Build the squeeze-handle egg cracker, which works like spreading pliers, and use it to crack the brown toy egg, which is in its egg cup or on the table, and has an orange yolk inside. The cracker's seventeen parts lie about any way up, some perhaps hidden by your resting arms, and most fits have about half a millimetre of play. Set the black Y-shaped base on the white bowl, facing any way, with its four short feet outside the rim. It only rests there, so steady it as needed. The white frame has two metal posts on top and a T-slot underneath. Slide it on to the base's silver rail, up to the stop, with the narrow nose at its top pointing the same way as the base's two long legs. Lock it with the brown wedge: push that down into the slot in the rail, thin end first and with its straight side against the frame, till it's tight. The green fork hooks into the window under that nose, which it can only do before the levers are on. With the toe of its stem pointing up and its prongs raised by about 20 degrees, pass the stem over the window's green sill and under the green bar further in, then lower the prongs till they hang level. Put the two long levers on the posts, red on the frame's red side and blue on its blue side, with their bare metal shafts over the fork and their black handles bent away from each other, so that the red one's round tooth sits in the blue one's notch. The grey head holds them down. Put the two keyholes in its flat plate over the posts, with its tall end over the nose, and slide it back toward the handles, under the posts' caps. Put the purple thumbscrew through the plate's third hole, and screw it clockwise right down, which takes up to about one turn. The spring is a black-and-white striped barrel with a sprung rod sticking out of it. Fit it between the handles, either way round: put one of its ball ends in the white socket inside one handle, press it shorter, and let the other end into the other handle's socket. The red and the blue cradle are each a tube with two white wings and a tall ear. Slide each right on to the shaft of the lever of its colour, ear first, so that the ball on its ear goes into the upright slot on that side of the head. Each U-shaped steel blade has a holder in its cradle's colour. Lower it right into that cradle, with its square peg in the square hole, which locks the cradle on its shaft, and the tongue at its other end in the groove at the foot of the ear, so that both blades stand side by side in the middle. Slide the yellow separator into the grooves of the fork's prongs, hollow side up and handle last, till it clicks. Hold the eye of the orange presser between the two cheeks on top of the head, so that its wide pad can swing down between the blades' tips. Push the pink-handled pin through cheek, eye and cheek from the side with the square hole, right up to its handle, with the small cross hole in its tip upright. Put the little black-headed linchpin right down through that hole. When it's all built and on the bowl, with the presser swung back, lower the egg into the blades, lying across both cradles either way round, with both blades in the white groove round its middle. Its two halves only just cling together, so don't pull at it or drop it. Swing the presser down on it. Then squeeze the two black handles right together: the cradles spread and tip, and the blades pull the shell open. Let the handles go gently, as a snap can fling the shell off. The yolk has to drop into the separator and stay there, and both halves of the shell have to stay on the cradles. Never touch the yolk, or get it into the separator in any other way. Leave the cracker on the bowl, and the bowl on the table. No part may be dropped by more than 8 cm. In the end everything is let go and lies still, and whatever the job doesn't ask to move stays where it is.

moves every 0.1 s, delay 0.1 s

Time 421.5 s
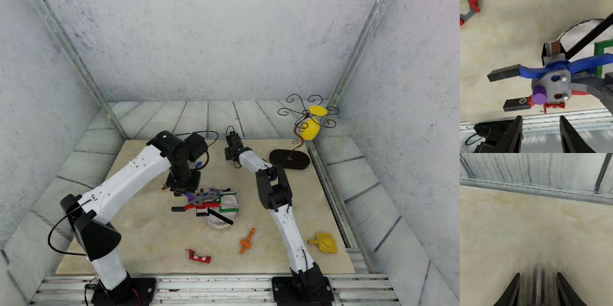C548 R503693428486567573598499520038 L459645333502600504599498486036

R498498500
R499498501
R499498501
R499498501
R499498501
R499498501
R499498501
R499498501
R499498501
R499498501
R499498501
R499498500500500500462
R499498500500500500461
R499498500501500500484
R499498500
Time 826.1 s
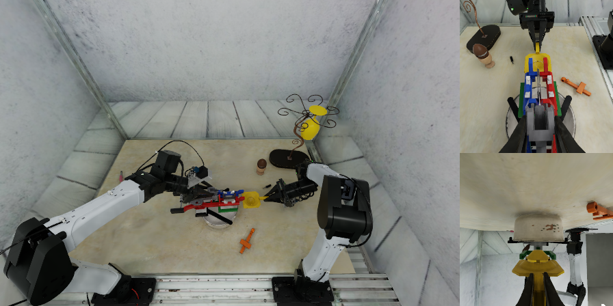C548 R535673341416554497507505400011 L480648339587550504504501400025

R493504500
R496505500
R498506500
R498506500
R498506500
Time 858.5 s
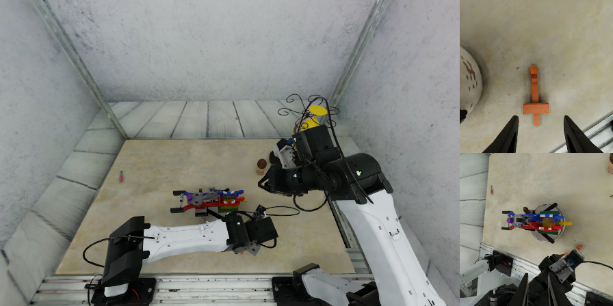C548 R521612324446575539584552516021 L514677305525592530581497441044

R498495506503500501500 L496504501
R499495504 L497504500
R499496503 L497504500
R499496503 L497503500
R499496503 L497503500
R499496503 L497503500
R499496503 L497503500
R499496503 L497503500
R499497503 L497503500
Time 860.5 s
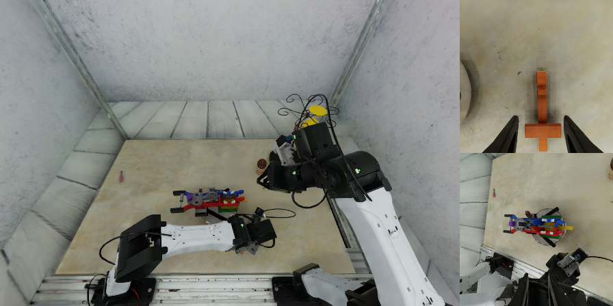C548 R521610326446573541583552517021 L514689308521593531582500443044

L506511507
L505510506
L504509505
L504509505
L503510505
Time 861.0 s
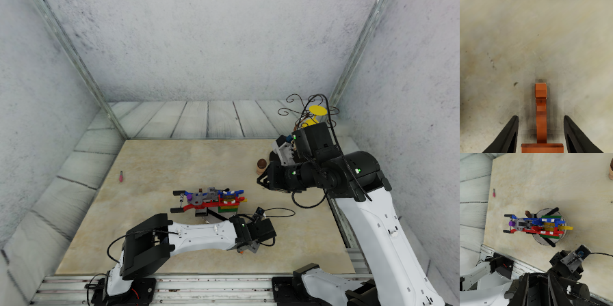C548 R521610326446573541583552518021 L516692310522592532582500443044

L503510504
L502507503
L502504502
L501502502
L501502501
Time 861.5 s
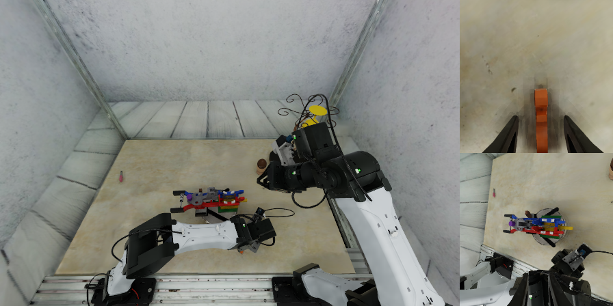C548 R521610326446573541583552518021 L516695311522592532582500443044

L501502501
L501502501
L501502501
L501502501
L501502501
L501502501
L501502501
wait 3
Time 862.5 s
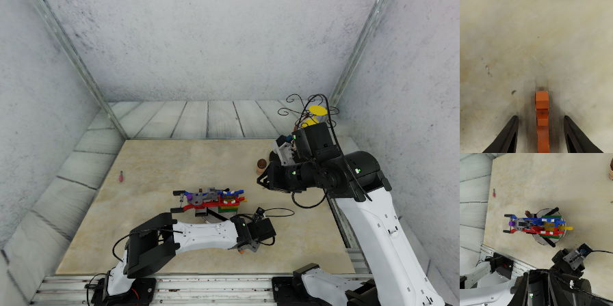C548 R521610326446573541583552518021 L516695312522592532582500443044

hold
hold
L500499499499499500460
L500499499499499500460
L500499500499499500478
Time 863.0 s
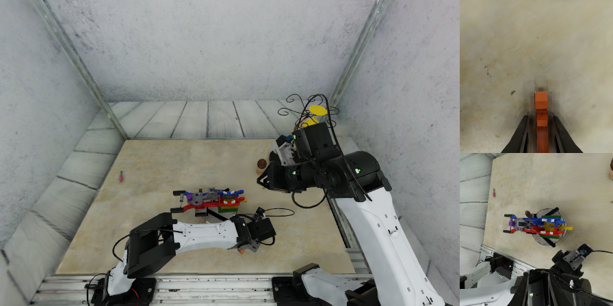C548 R521610326446573541583552518021 L517695312523592532582500442016

L500499500500499500490
L500499500500499500490
L500499500500499500490
R504509526513498504523 L500485500
R509518552525496508523 L500470499
R520528566538494507512 L496451501500497497490
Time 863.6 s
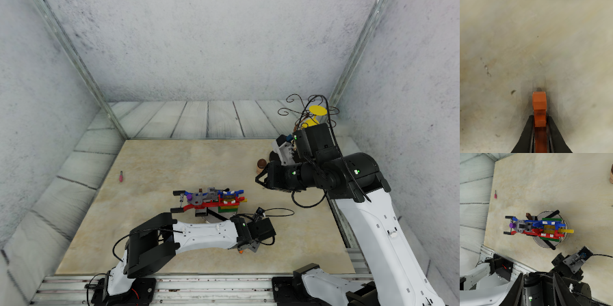C548 R522612329444570544583553520038 L516695312522592531582500442010

R523525571548491505500 L492434502501494494490
R525518561556488500500 L481416505503488487490
R526510550562488495500 L475401508504482480490
R513500540551489494500 L468397512505477475490
R500493534539491494500 L460404514505474474490
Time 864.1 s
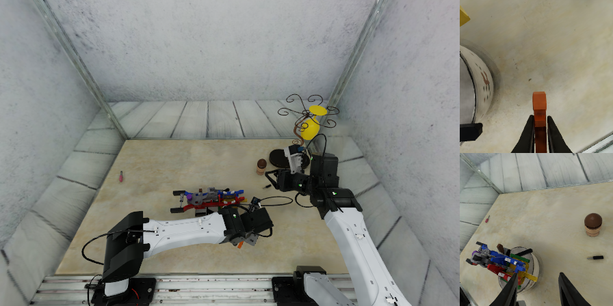C548 R536632348442543569581540543044 L512673313529589534586491450010

R492483525526492496500 L456415518504471472490
R493488515516495498500 L455421521503469470490
R495495506508497499500 L460423527503467465490
R496501502503498500500 L466421533504467460490
R496506500 L478424543505468456490
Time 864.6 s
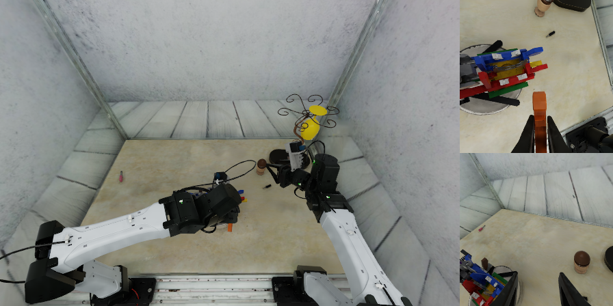C548 R536627356439525575580522557044 L497643319544574550589459481010

R497509499 L488426550506469453490
R497509499 L505434561508473454490
R496509499 L517440567510477455490
R497510499 L530455573512483461490
R497510499 L540467575514488466490
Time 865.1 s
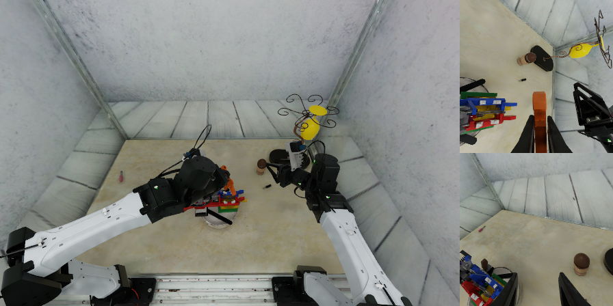C548 R536627356439524576579521557044 L496626341552547571562422506010

R497510499 L546479572515493472490
R497510499 L548483567517496475490
R497510499 L548491559517500479490
R497508499 L548498554517502482490
R498505500 L533487534515502486490
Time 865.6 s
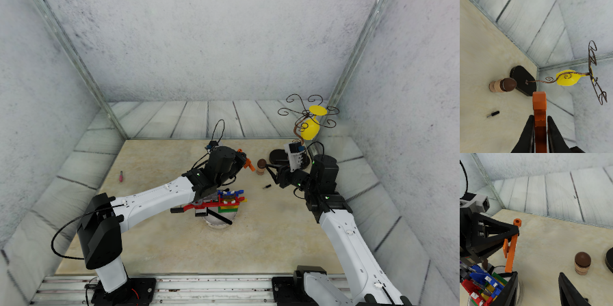C548 R536628355439525575579521557044 L514638369552531580545411505010

R499502501 L519473517512502488490
L508457503511502489490
L505451501511502489490
L504457500509502491490
L503461499508501493490
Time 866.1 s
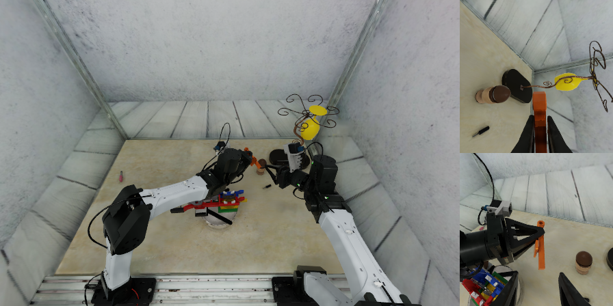C548 R535629355438525575579522558044 L520643375554524581541409500011

L502462499507501493490
L502463499507501493490
L502463499507501493490
L502463499507501493490
L502463499507501493490
L502463499507501493490
L502463499507501493490
L502466499507501494490
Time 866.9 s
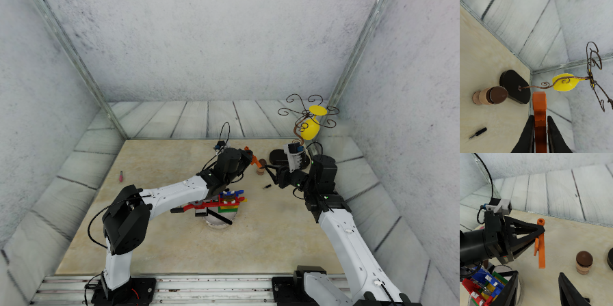C548 R535629356438525574579522558044 L520641375554522581540408498011

L501472498505501495490
L499480497503501497490
L499486497
L499489497
L499489498
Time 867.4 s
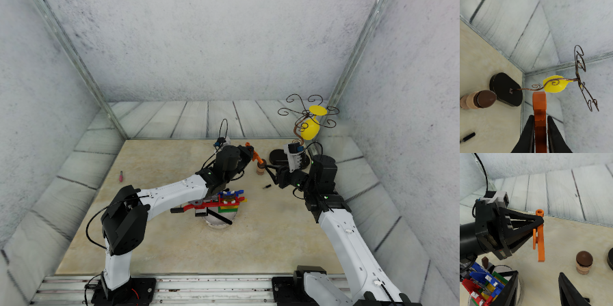C548 R535629356438525574579522558044 L521636376555517582536407495010

L499490498
L499489498
L499490498
L499490498
L499490498
L499490498
R497504504 L499490498
R495507508500499501500 L499490498
R494510511 L499490498
R497507509 L499491498
R497503507500501501500 L499493498
R498500507 L499496499
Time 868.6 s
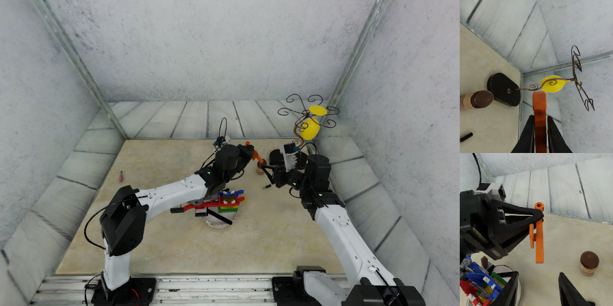C548 R533632358436526573577524559044 L520634376556515582535407494010

R498502508
R499504509 L500502500
R500504510500502500500 L500502500
R501504509 L500502500
R502502507 L500502499
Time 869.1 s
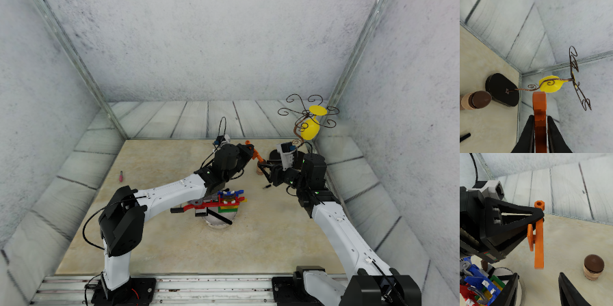C548 R531634360435525572576525560044 L520633375556515582535406493010

R502499504 L500502500
R503498503 L500502500
R503498503 L500502500
R503499503 L500502500
R503499503
R503499503 L500502500
R503499503 L500502500
R503499503 L500502500
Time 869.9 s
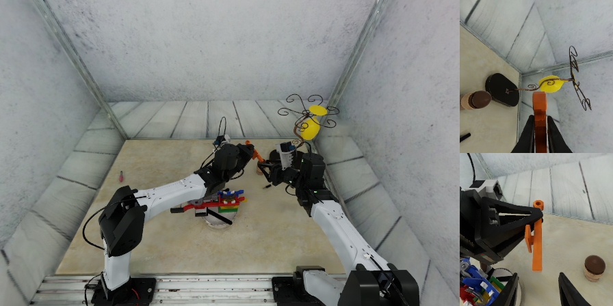C548 R531634361435525572576525560044 L520633375556515582535406493010

R503499502
R502499502 L500502500
R501499501
hold
hold
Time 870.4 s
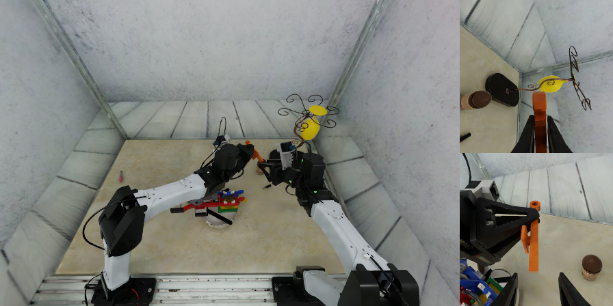C548 R531634361436525573577525559044 L520633375556515582535406493010

R498493503502500499500
R495488505503500498500
R493488507503500498500
R494489509503501498500
R496494509
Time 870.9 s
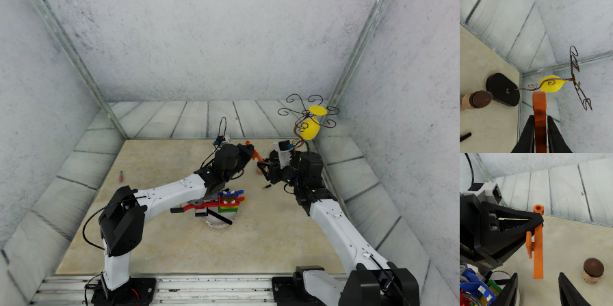C548 R529633362436525573577523559044 L520633375556515582535407494010

R499495507
R500493505
R501490504503500500500
R500489503503500500500
R500490503503500500500
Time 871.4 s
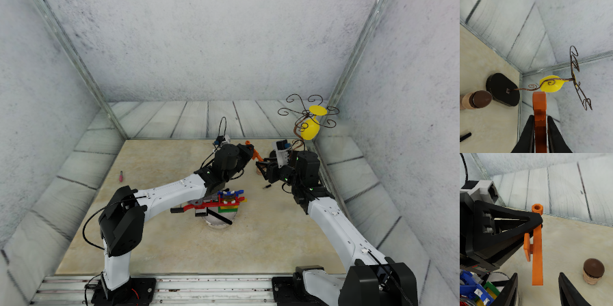C548 R529634363437526573578523558044 L520633375556515582535407494010

R500490503
R500490503
R500490503
R500490503
R500492502
R500495501
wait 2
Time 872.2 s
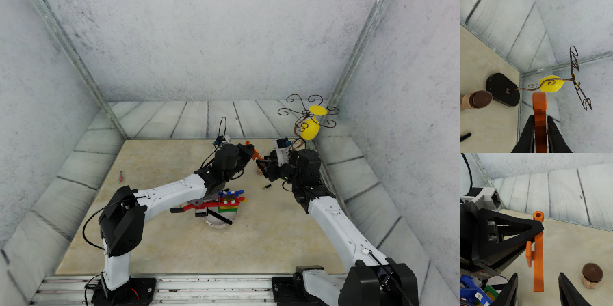C548 R529632364437525574578521559044 L520633375556515582535407494010

hold
R501500500500500500460
R501500500500500500460
R500500500500500500478
R500500500500500500492
R501500500500500500492
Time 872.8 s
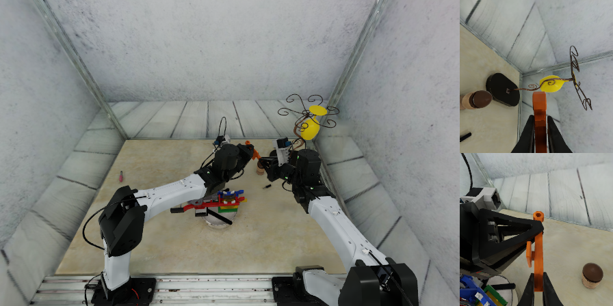C548 R529632364437525574578522559009 L520633375556515582535407494010

R501500500500500500492
L500500500500500500517
L500500500500500500517
L500500500500500500514
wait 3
L491497488
L483493476
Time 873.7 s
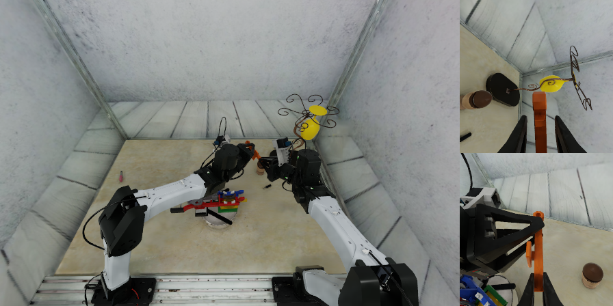C548 R529632364437525574578522559009 L520633375556515582535407494026

L470482462496503499500
L463468456493507498500
R493498495511493492492 L456461450488510496500
R488497490523486483492 L454466445483513496500
R483496484533481477492 L450484442478514498500
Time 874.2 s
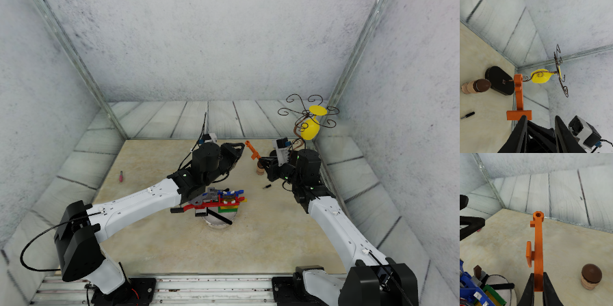C548 R528631364436524574577517561009 L507617361562515577531405494026

R480499479538478474492 L451501438474515501500
R478497475541478473492 L454517433471515503500
R479493474545478473492 L456524429470515503500
R479492472547479473492 L472530450476511504500
R480493471548479473492 L488533471481507504500
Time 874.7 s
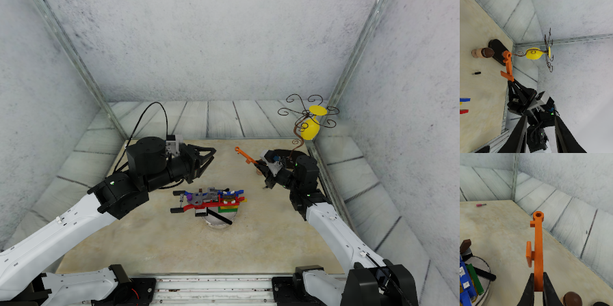C548 R522631357426515565558465574009 L484602337574523563524403507026

R481495470548480474492 L502536491486504505500
R482496469549481475492 L505537499488502506500
R483498468549483476492 L504531502491500505500
R484499467550483477492 L503525502492500503500
R485500467550484478492 L503523503493499503500
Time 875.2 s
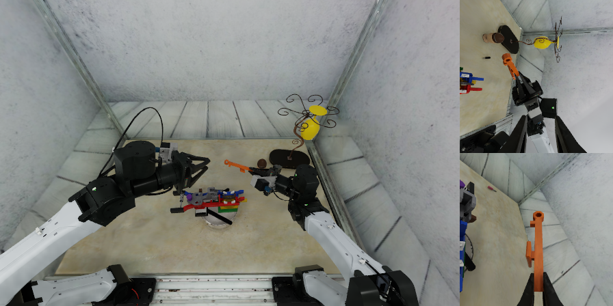C548 R515631347415507553523416549009 L482605332577530557527405514026

R486502467551485479492 L503523503493499503500
R485510472541488484492 L503522503494499503500
R485517476531491489492 L503522503494499503500
R489515484519495493492 L503522503494499503500
R495511491510497496492 L504521503494499503500
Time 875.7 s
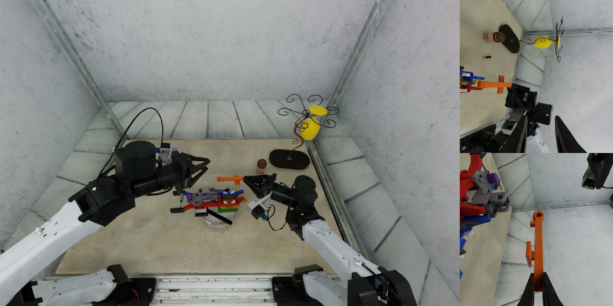C548 R510634338409502541499400503009 L482605332577530557527405515026

R499505495505499498492 L504522503494499503500
R499506496 L504521503494499503500
R500508497 L503521504495499503500
R500509497 L503521504495499503500
R500510497 L504521504495499503500
